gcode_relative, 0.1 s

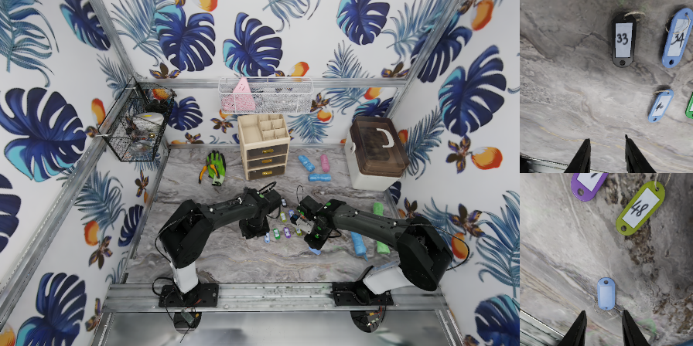R 175 -154 59, -2 1 -100, 77 -64 -2, 33. L 202 82 67, -4 7 -100, 21 -97 -8, 33. Camera -131 62 892, 62 -1 -79, -1 -100 0

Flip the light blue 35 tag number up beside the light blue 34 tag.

T1 G91 G1 X0.3 Y0.3 Z0.3 A0.0 B0.0 C0.0 S32.5
T2 G91 G1 X0.0 Y0.0 Z0.0 A0.0 B0.0 C0.0 S32.8
